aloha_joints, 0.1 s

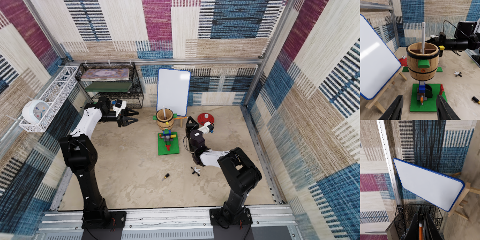R joints 31 100 45 57 27 89, 453 -128 210, 100 7 1, 1 0 -100, 4. L joints 4 124 115 -72 81 83, 446 167 250, 8 -99 -15, -100 -8 -2, 45. Camera -107 -65 902, 62 -1 -78, -2 -100 -1
[0.064, 2.170, 2.010, -1.258, 1.421, 1.449, 0.49, 0.541, 1.744, 0.787, 0.986, 0.466, 1.553, 0.04]

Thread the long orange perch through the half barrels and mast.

[0.064, 2.170, 2.010, -1.258, 1.421, 1.449, 0.50, 0.561, 1.753, 0.801, 0.977, 0.490, 1.552, 0.00]
